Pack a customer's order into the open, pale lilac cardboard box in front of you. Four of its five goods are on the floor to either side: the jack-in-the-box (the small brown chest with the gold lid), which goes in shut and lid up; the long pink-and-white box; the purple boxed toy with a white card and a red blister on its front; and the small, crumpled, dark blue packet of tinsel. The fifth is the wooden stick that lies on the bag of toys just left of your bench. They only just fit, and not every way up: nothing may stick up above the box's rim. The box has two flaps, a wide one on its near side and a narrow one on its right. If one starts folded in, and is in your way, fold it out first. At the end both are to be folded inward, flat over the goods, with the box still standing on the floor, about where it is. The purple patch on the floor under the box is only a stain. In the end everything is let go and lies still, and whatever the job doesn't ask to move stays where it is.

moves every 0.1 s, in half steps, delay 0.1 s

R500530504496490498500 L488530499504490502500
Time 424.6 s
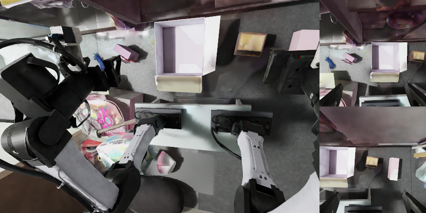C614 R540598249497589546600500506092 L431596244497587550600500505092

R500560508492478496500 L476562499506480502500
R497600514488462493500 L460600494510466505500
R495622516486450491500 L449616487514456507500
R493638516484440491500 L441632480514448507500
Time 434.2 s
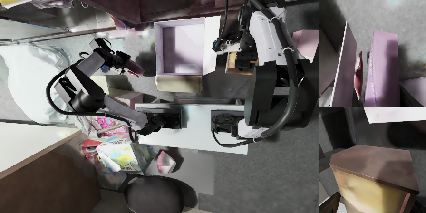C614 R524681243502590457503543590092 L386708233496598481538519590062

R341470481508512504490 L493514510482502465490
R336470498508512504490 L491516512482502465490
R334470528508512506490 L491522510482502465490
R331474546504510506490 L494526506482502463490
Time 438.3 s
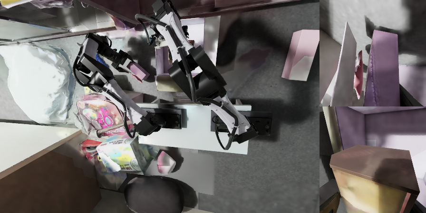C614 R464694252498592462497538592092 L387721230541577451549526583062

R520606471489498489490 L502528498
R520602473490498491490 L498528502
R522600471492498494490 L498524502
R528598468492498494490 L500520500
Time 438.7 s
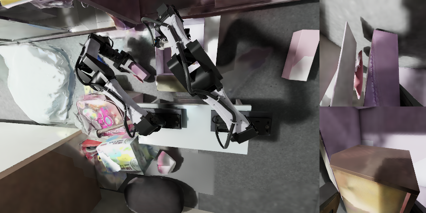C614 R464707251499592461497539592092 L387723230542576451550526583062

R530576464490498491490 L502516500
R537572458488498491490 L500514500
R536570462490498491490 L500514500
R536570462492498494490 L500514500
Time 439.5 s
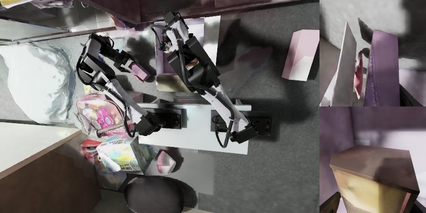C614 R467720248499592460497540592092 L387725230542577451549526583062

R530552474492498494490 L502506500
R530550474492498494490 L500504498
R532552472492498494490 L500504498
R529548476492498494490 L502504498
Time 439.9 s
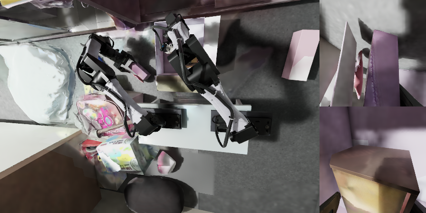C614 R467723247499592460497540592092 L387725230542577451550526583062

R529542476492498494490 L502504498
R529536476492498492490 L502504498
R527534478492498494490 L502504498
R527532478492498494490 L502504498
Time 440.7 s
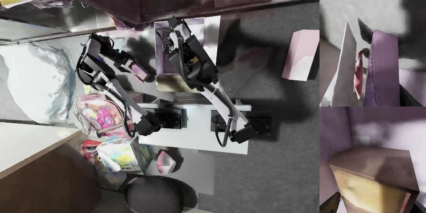C614 R470728244502590457497543590092 L387725230542577451550526583062

R504502500
hold
L502500496
L502500496
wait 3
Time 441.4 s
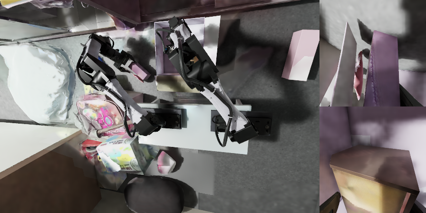C614 R470729244502590457497543590092 L387725230541577451550526583062

hold
hold
R502500500500500498514 L504500498498500500530
L502500498498500500530
L502498500500500500524
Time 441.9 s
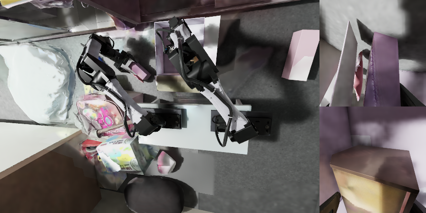C614 R470729244502590457497543590092 L387725230541577451550526583067

L494492506
L491490510
L489490511
R497486516 L487474517509504515500
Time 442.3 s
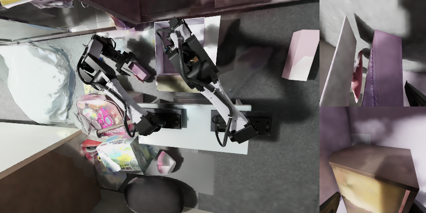C614 R471729243503590457497543590092 L388727228542575450550527582091

R496472528 L485458523517508525500
R493440548 L484432527522510535500
R488414565504502506500 L480414537525514544500
R482396561508502508500 L482410535523514545500
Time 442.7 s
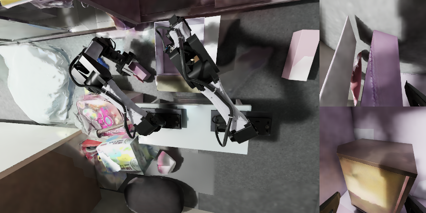C614 R473725244507588454499546589092 L388724229532584457549524584091

R477382553511500513500 L486416525521514545500
R477374545513500513500 L495438510520514539495
R490376537511500513500 L504452498520514531495
R527402524514516509500 L511458489526518532489
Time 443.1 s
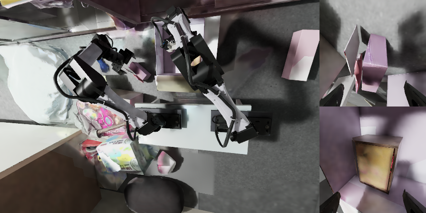C614 R472711249506589455498545589092 L388714233510595469550522584088

R559428514516530505500 L517458487532522536491
R602452510520550501500 L519454487532526536488
R628464510522562497500 L519454489530528534492
R646468507522570495500 L515462489524524527492
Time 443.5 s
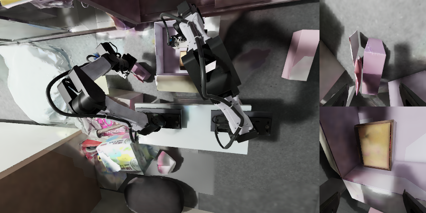C614 R485703250498592462511538592092 L392710231489599490553514584072

R650472507522570495500 L513468489521522523495
R650476507524570495500 L506474494515518519495
R650478507526570496500 L504476498511516515500
R652478507526570496500 L498480506505512512500
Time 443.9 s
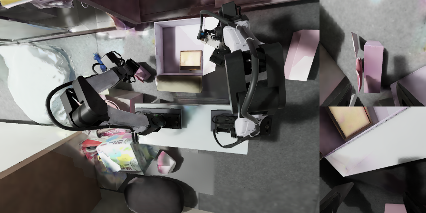C614 R512702249489596476546527585092 L395707228479598503558510581064

R652480507524568495500 L495482510504508508500
R652480507524568495500 L493484512504506508500
R654482507526566494500 L491482512504506508500
R656482507526566494500 L491482512502504508500
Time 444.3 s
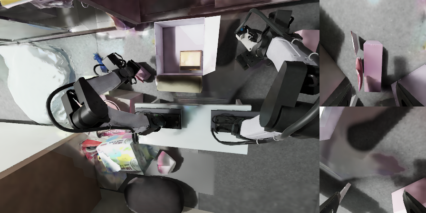C614 R539701248486599493576516563092 L396707227478597505560510579064

R656482507526564494500 L489482511502504508500
R656482507526564496500 L491486510502504506500
R656482507528564496500 L494492504
R644482512528562496500 L496496502
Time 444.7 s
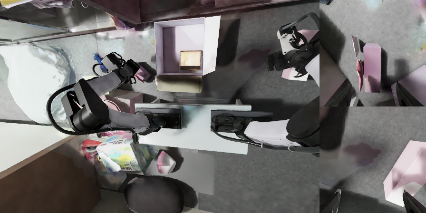C614 R566701246491599509595506532092 L395705229475597506561511578064

R635484520528558498500
R607494526524548499500
R583506525522538501500
R551524523516524503500
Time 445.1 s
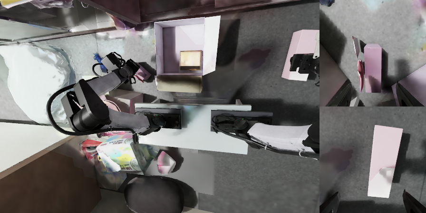C614 R587701245499598520600500503092 L395705229474596506562511578064

R535536524512514503500
R523536523510508503500
R517532523510506503500
R517512523512506501500
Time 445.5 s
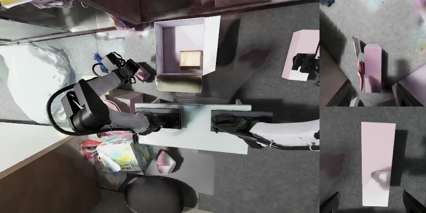C614 R591708245500598522600500497092 L395705229474596506562511578064

R517498525512506501500
R517490525510504501500
R515490523510504501500
R515490523510504501500
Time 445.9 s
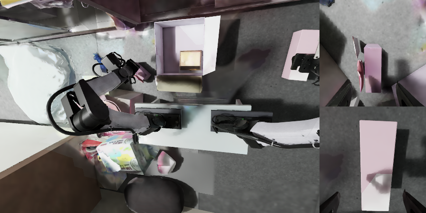C614 R591711245500597522600500497092 L395705229474596506562511578064

R515490523510504501500
R513492521508504500500
R507494512506504500500
R502498506
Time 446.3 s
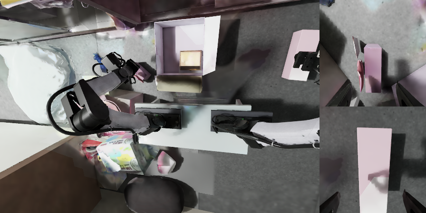C614 R593710247501597526600500496092 L395705229474596506562511578064

hold
hold
hold
hold
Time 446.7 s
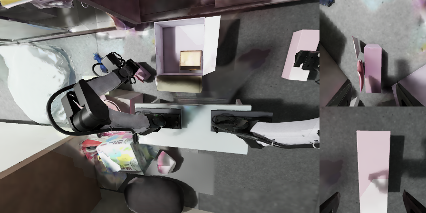C614 R593710248501596527600501495092 L395705229474596506562511578064

L494526500
L488552497
L492554494
L503562480492500494500
L501560482496498496500
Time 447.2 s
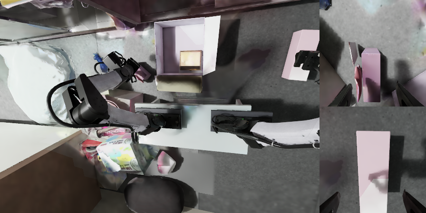C614 R593710248501596527600501495092 L393709231473596509562511578064

L499550484
L503548480494498494500
L501546482496498496500
L501548484
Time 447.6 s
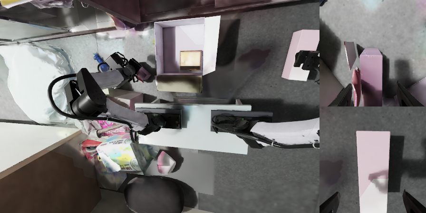C614 R593710248501596527600501495092 L392715230473596508562511578064

L505540480496500496500
L505536480494500494500
L503534484496498496500
L503536484
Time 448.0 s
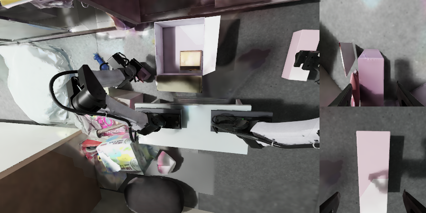C614 R593710248501596527600501495092 L392718230473596508562511578064

L505538482496498496500
L505538482496498494500
L505536482496498496500
L505530482
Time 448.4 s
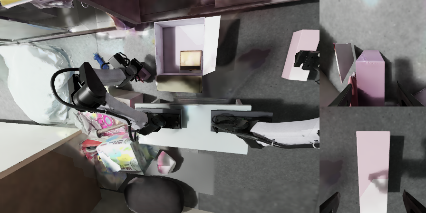C614 R593710248501596527600501495092 L392721230473596508562511578064

L507524482496498496500
L505520482496498496500
L505520484
L505520484
L505520484
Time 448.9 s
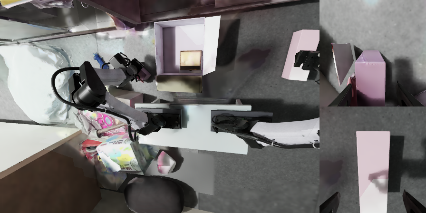C614 R593710248501596527600501495092 L392722230473596508562511578064

L507516484
L504510492
L502504496
L502502498
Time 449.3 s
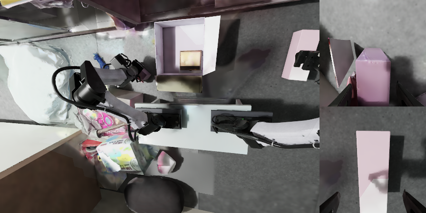C614 R593710248501596527600501495092 L392724228474596506561512578064

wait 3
L502502498500500500494
L502502498500500500494
L502500498500500498488
L502500498500500498488
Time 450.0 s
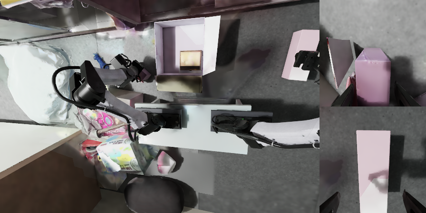C614 R593710248501596527600501495092 L392724228474596507561511578056

L500500498500500500488
L500500498498500500488
L502500498500500500488
L502500500500502500488
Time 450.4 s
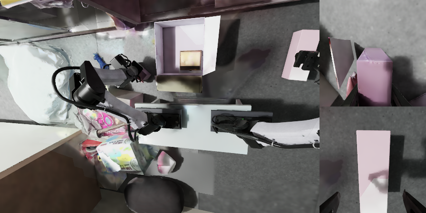C614 R593710248501596527600501495092 L392724228474596507561511578042

L502500500500502498494
L502500500500502500494
L502480502500502500494
L504462502500502500504
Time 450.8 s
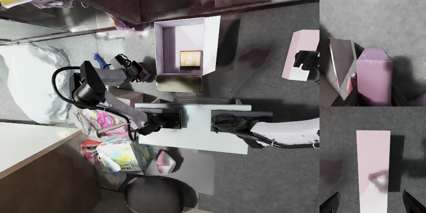C614 R593710248501596527600501495092 L392724228474596507561511578042

L502432504
L495406510
L478370527507500510500
L474346531509500511500
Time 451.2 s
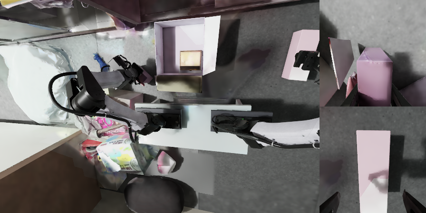C614 R593710248501596527600501495092 L396717225480598502562511577042

L477340525509500511500
L479344523511500513500
L492368528511500513500
L500384534511500513500
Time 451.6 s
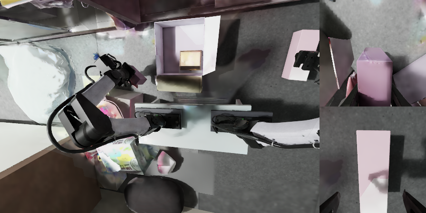C614 R593710248501596527600501495092 L396695225480598502563511577042

L519408547511516513500
L537424556513530513500
L570444564511546511500
L601462562510556509500
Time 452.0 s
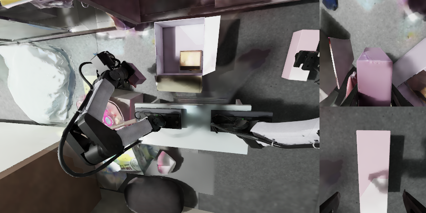C614 R593710248501596527600501495092 L402683229479597507571511570042

L627476556506562504500
L637484550504564504500
L635482552506562504500
L633480552508562504500
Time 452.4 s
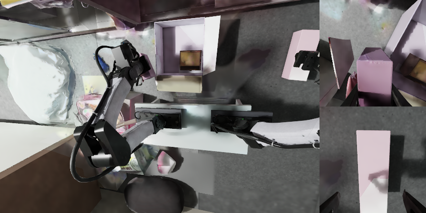C614 R593710248501596527600501495092 L423682238482597515591511540042

L611482547508556502500
L593484546508552502500
L568494544508534502500
L553502545510522503500
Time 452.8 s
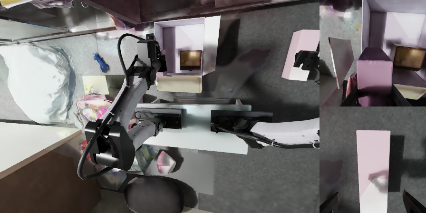C614 R593710248501596527600501495092 L442683242488598518599510510042

L532510540510510503500
L514514533510504503500
L504504528510500503500
L503494522508500502500
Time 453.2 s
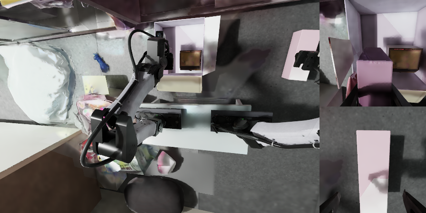C614 R593710248501596527600501495092 L447687245490597521599510503042

L503488516506500502500
L503488516506500502500
L503488516508500502500
L503488518508500502500
L501490516506500502500
L499490514
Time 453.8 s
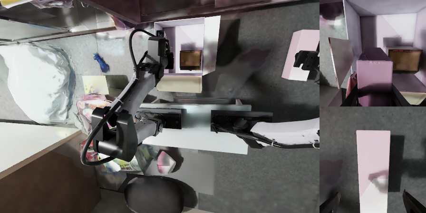C614 R593710248501596527600501495092 L447687246490597521599510502042

L499490514
L499490512
L499492510
L500494506
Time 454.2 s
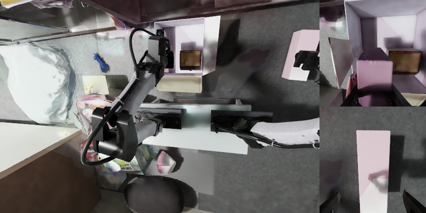C614 R593710248501596527600501495092 L447686247489597522599511502042

L500496504
hold
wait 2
R504528500 L504514502
R506558500 L510530505
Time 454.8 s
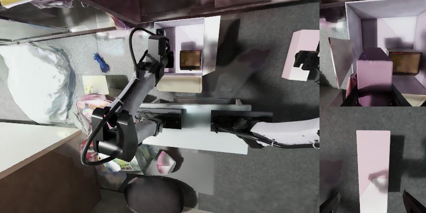C614 R593710248501596527600500495092 L447686248488597523599511503042

R502576496 L508552500
R506572498 L503574486492498500500
R517556511 L497584476490498501500
R523552517 L496586468488498501500
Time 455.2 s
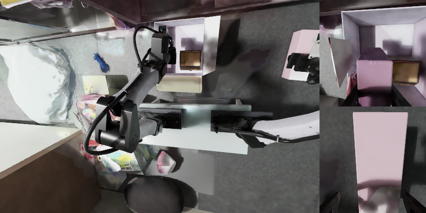C614 R591722246499597525600502494092 L449691253489595529599510503042

R517534515 L494588460486500501500
R513516511 L495588456486500501500
R517500513 L493590449486500501500
R519496517 L489590443486500501500
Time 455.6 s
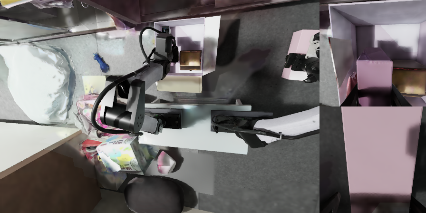C614 R591728245499597525600503494092 L449702254489595530599510504042

R519496515 L489570441484500501500
R519496515 L488564435484500501500
R515496511 L487558441488500501500
R508500506 L487558441488500501500
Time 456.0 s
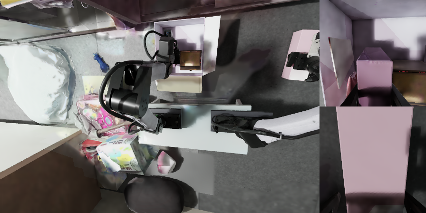C614 R593728247500597526600501494092 L449711252489595530599510504042

L488554435484500501500
L487548441484500501500
L489542449486500501500
L491540453488500501500
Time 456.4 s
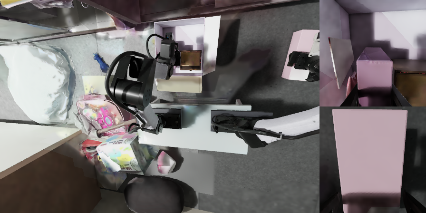C614 R594728247501596526600501494092 L448716249489595529599510504042

L491538455488500501500
L490536457488500501500
L490536459488500501500
L490530463490500501500
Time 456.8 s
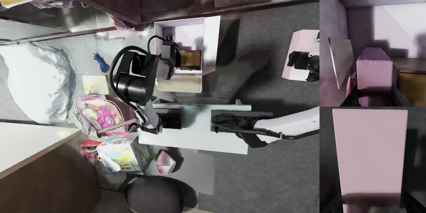C614 R594728247501596526600501494092 L448720248489596527599511504042

L492524467492500500500
L492518471492500500500
L492518469492500500500
L492518467490500501500
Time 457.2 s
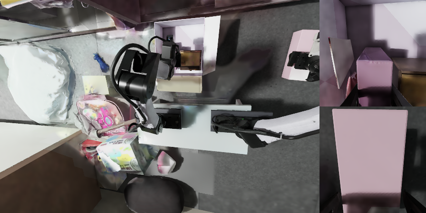C614 R594728248501596526600501494092 L448721247489595528599510504042

L492518465490500501500
L492516469490500499500
L493510476492500500500
L495506482
